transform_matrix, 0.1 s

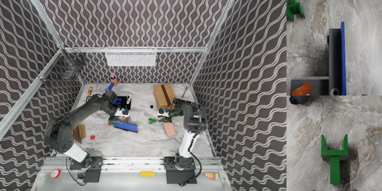R 307 -195 51, -5 79 -60, 100 6 0, 35. L 248 73 159, -15 -60 -79, -97 23 1, 47. Camera -105 -61 883, 62 0 -79, 0 -100 1
right matrix: -0.031 0.998 -0.048 0.307 0.604 0.057 0.795 -0.195 0.796 -0.004 -0.605 0.051; gripper: 0.035
left matrix: -0.181 -0.972 -0.148 0.248 -0.768 0.233 -0.596 0.073 0.614 0.006 -0.789 0.159; gripper: 0.047

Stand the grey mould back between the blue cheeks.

right matrix: -0.028 0.998 -0.050 0.306 0.607 0.057 0.792 -0.193 0.794 -0.008 -0.608 0.049; gripper: 0.034
left matrix: -0.177 -0.973 -0.150 0.247 -0.772 0.232 -0.592 0.073 0.611 0.011 -0.792 0.156; gripper: 0.048
